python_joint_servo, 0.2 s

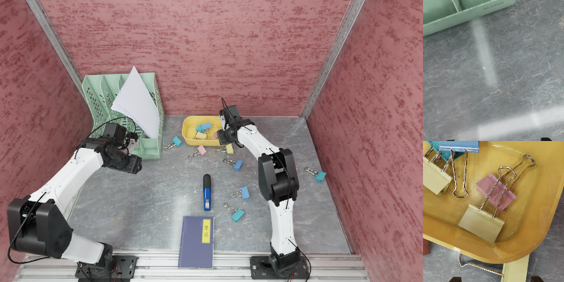R joints 18 123 102 -36 -2 0, 513 -128 102, 50 18 -85, 34 -94 0, 50. L joints -8 86 71 -56 2 5, 328 251 146, 31 -8 -95, -23 -97 1, 60. Camera -117 -64 886, 61 0 -79, 0 -100 0
right.servo_j([0.313, 2.143, 1.774, -0.636, -0.027, -0.009])
right.gripper.move(0.050)
left.servo_j([-0.137, 1.500, 1.236, -0.975, 0.043, 0.090])
left.gripper.move(0.060)

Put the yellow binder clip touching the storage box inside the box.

right.servo_j([0.320, 1.989, 1.561, -0.525, 0.027, 0.059])
